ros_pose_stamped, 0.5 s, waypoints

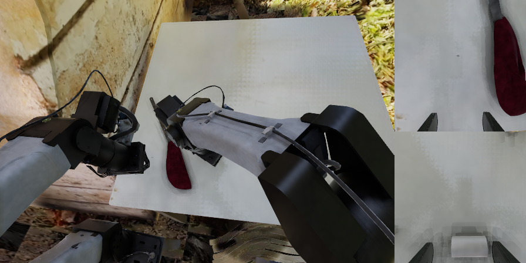R 290 46 25, 31 -15 -94, -47 -88 -1, 60. L 194 221 78, 18 -11 -98, 17 -98 14, 46. Camera 59 -5 550, 46 17 -87, 18 -98 -9
right_pose: {position: {x: 0.2905, y: 0.0456, z: 0.0249}, orientation: {x: 0.955, y: -0.241, z: 0.170, w: 0.036}}
right_gripper: {position: 0.0600}
left_pose: {position: {x: 0.1935, y: 0.2211, z: 0.0776}, orientation: {x: 0.990, y: 0.091, z: 0.086, w: 0.062}}
left_gripper: {position: 0.0456}

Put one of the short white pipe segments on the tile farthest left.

right_pose: {position: {x: 0.2845, y: 0.0385, z: 0.0151}, orientation: {x: 0.956, y: -0.240, z: 0.164, w: 0.045}}
right_gripper: {position: 0.0561}
left_pose: {position: {x: 0.1935, y: 0.2214, z: 0.0775}, orientation: {x: 0.990, y: 0.091, z: 0.086, w: 0.061}}
left_gripper: {position: 0.0459}
